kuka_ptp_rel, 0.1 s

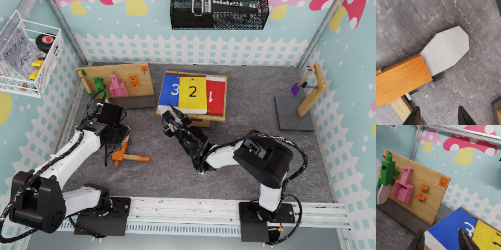R joints 58 106 44 67 23 -22, 318 76 211, 82 56 7, 51 -79 33, 37. L joints -13 68 42 -42 -4 -78, 252 260 90, 37 0 -93, 85 -40 33, 39. Camera -139 -19 922, 48 2 -87, 4 -100 0

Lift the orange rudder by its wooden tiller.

R: GRIP(36.6)
L: PTP_REL {A1 -0.95, A2 1.62, A3 0.51, A4 -1.37, A5 0.55, A6 -3.08}
L: GRIP(40.7)
